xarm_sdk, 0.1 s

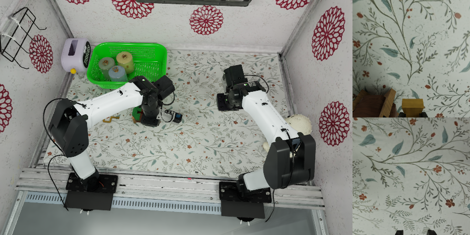R 319 -216 151, 38 7 -92, 16 -99 -1, 22. L 238 67 120, 4 -5 -100, -99 14 -5, 13. Camera -164 -44 912, 48 3 -88, 6 -100 0
right.set_servo_cartesian([318.9, -216.2, 150.5, -179.4, -22.6, 8.9])
right.set_gripper_position(197)
left.set_servo_cartesian([238.5, 66.5, 120.3, -177.2, -2.5, -98.1])
left.set_gripper_position(120)

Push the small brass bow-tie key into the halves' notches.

right.set_servo_cartesian([318.7, -216.2, 150.5, -179.4, -22.5, 8.9])
left.set_servo_cartesian([271.1, 96.2, 127.9, -174.3, -5.2, -97.1])
left.set_gripper_position(0)
